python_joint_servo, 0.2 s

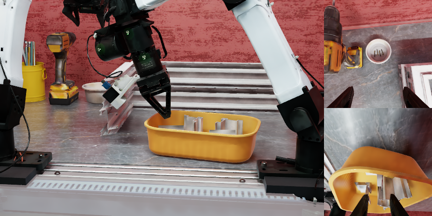R joints 67 120 98 -85 8 -28, 154 -13 90, 2 -34 -94, 99 10 -2, 28. L joints -10 109 112 -57 -6 -4, 483 233 257, 60 0 -80, -7 -100 -5, 67. Camera -870 -114 351, 96 10 -24, 10 -99 0
right.servo_j([1.164, 2.092, 1.713, -1.492, 0.148, -0.486])
right.gripper.move(0.028)
left.servo_j([-0.178, 1.898, 1.954, -0.988, -0.105, -0.065])
left.gripper.move(0.067)

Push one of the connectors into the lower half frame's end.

right.gripper.move(0.027)
left.servo_j([-0.271, 1.838, 1.876, -1.040, -0.174, -0.195])
left.gripper.move(0.068)
